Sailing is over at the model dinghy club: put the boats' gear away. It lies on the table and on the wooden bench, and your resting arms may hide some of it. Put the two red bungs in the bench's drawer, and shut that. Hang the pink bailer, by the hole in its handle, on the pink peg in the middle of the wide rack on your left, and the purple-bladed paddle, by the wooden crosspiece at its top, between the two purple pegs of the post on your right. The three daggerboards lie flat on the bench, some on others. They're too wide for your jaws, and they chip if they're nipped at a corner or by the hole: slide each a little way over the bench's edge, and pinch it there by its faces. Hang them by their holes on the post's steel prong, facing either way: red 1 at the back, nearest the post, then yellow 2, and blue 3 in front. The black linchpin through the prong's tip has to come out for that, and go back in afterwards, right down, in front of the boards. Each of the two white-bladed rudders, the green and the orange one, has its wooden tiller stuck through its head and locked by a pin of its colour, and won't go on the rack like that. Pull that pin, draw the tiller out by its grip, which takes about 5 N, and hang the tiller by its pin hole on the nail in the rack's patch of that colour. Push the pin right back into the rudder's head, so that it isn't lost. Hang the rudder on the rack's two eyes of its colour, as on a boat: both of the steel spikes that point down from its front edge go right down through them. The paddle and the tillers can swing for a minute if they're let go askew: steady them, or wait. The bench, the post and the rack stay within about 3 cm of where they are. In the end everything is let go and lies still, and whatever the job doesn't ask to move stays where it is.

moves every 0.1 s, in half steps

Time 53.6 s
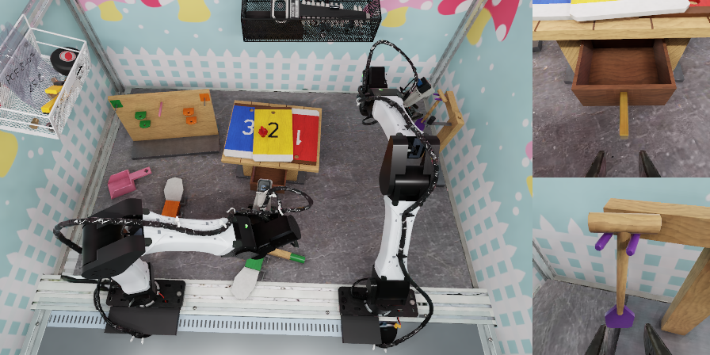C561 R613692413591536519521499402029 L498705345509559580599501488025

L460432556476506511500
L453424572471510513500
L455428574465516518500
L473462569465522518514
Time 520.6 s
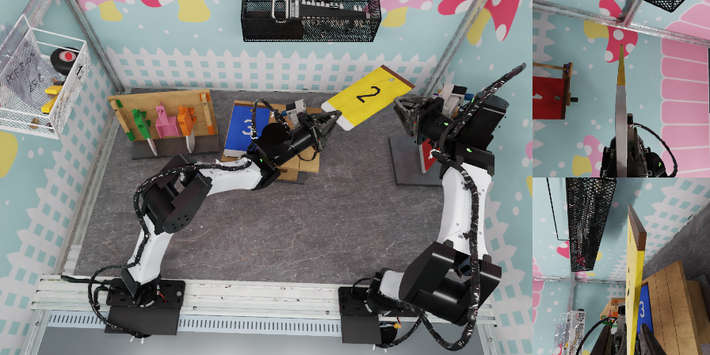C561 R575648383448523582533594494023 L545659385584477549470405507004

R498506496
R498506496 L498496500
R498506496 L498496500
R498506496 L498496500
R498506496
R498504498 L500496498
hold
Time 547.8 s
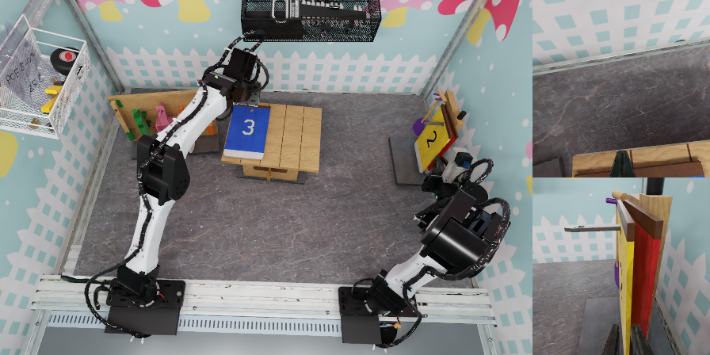C561 R620695375513510599599499487012 L486691431515574565598500478000

L496516498
L496516498
L496514500
L496510500
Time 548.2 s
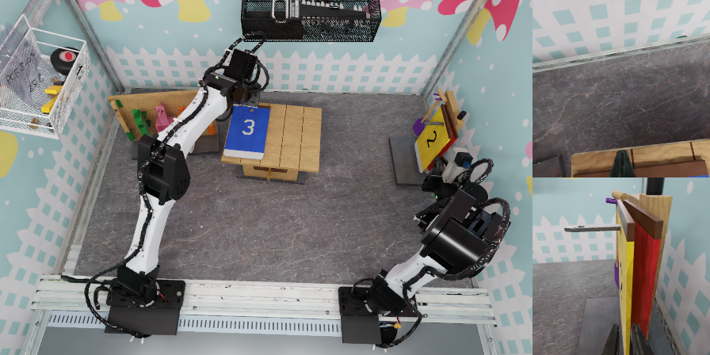C561 R620695375513510599599499487012 L486693431514575564598500478000

L496506500
L496504500
L496504500
L496508500
L496512500
L496522500
L496532500
L494536500
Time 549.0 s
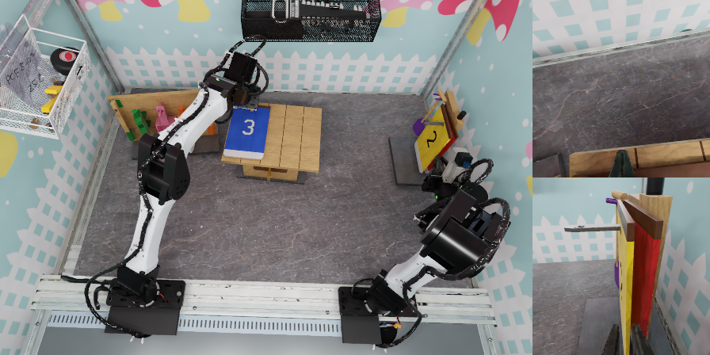C561 R620695375513510599599499487012 L485697430513577563598501478000

L496526502
L498512504
L498510498502500500500
L496514490496500502500
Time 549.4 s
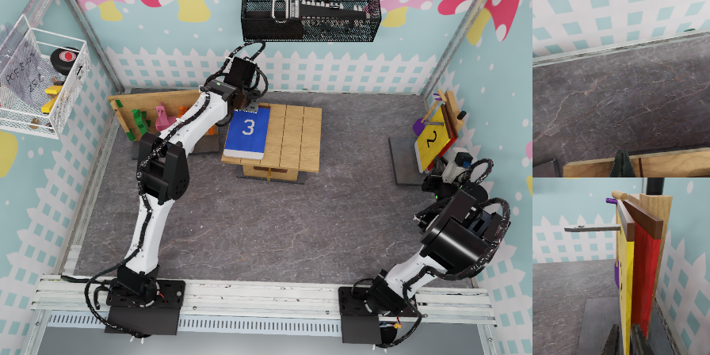C561 R620695375513510599599499487012 L485699432514575565598501478000

L495520486494500504500
L493520486492500504500
L493524484492500504500
L493526484490500504500
L493526484490500504500
L493526482490500504500
L493526482490500504500
L493526482490500504500
L493526484490500504500
L493526482490500504500
L493526482490500504500
L493526484490500504500
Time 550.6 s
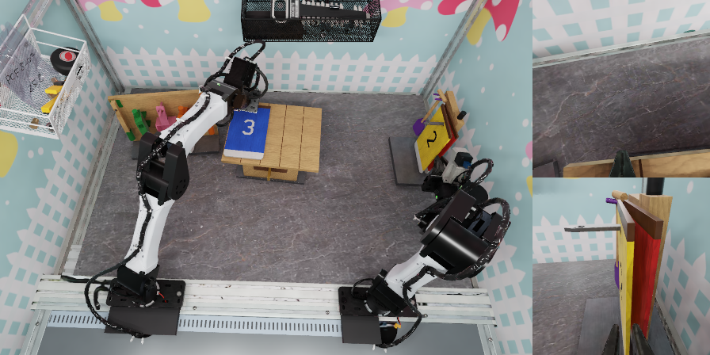C561 R620695375513510599599499487012 L485699432514575565598501478000

L493526480490500504500
L495528476488502505500
L495532468484502507500
L496538460480502507500
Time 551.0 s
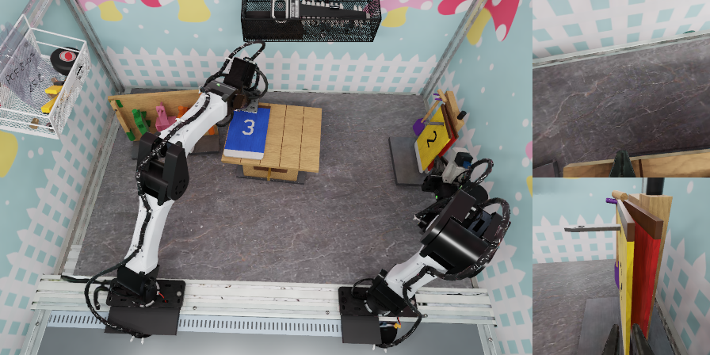C561 R620695375513510599599499487012 L485699432514575565598501478000

L496540450478502507500
L495544440474504509500
L493542432472504509500
L491540428470502509500
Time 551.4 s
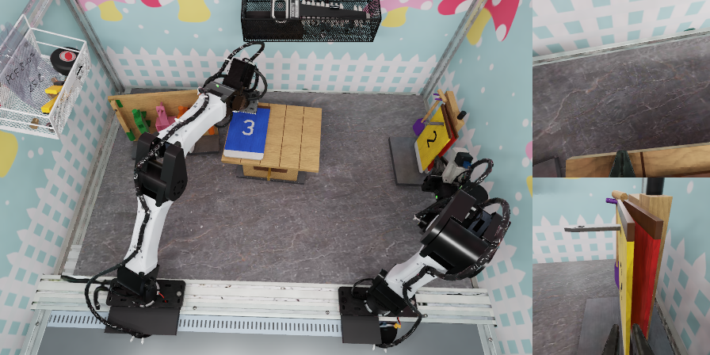C561 R620695375513510599599499487012 L485699430514575565598501479000

L490540422470502509500
L492540418468502509500
L492540414468502509500
L494540414468504509500
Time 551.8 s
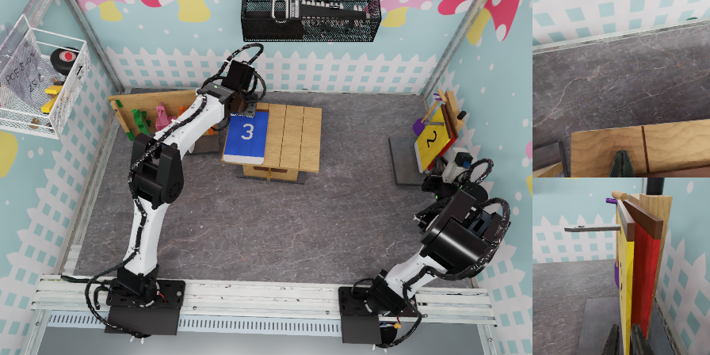C561 R620695375513510599599499487012 L483699425512578562598501479000

L494540414468504509500
L496538414468504509500
L496538418468504509500
L496538420468504509500
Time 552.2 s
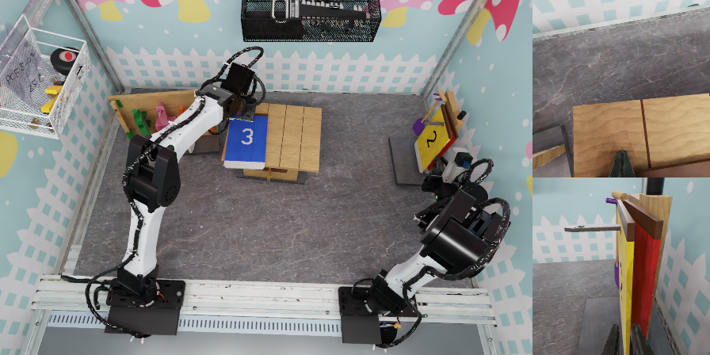C561 R620695375513510599599499487012 L482699421511580559598502479000

L497538426470504507500
L497538432472502507500
L499538436472504507500
L499538442474504507500
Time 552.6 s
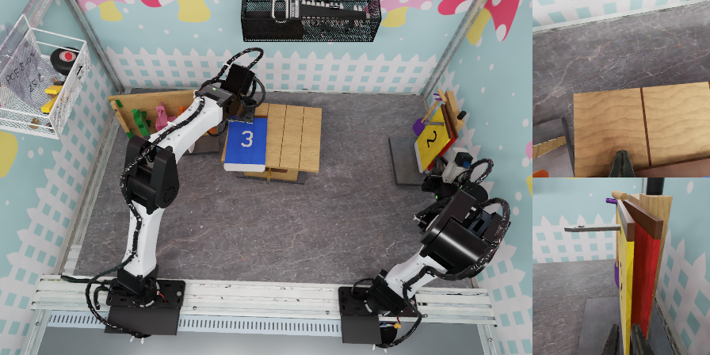C561 R620695375513510599599499487012 L482699419511581558598502480000

L499538444474504507500
L499538444474504507500
L500536448476504507500
L502534452478504505500
L502526460480504505500
L505520470484502503500
L505514478486502503500
L507506488490502500500
L510508492492502500500
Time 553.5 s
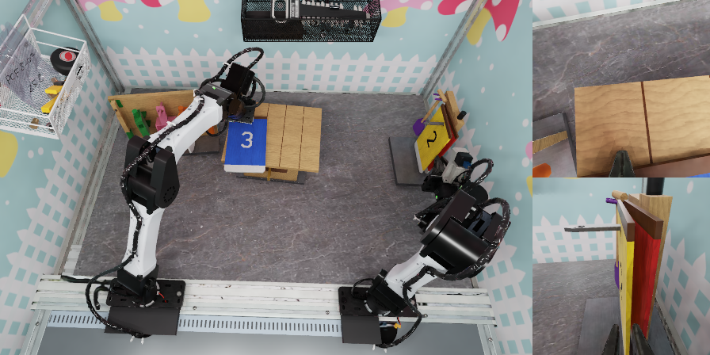C561 R620695375513510599599499487012 L481698418510583556598502479000

L512506497
L512506497
L512506495
L512504495
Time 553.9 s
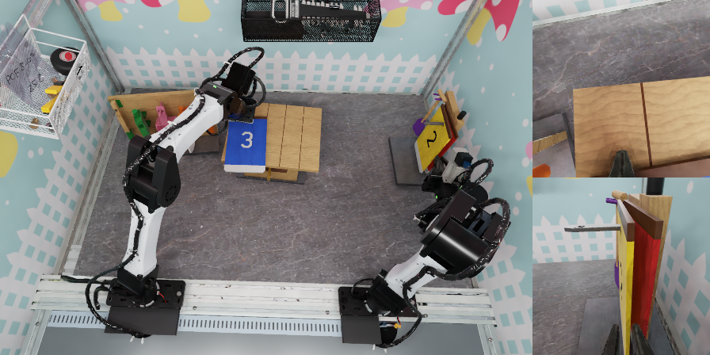C561 R620695375513510599599499487012 L482699418510583555598502479000

L512504493
L512504493
L512504493
L512504493
L512504493
L510504496
L508504496
L508504496
